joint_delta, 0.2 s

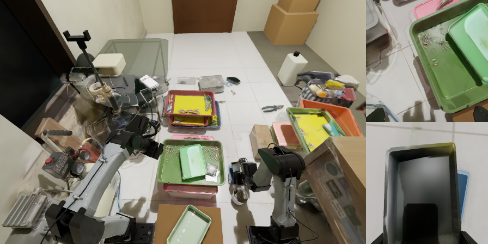R joints 9 128 28 42 3 3, 321 -265 70, 52 4 -85, 9 -100 1, 69. L joints -15 78 77 -62 4 9, 307 220 416, 41 -17 -90, -41 -91 -1, 91. Camera -69 48 1041, 65 4 -76, 3 -100 -3

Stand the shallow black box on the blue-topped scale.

R500527502511501499495 L509503481506511516501
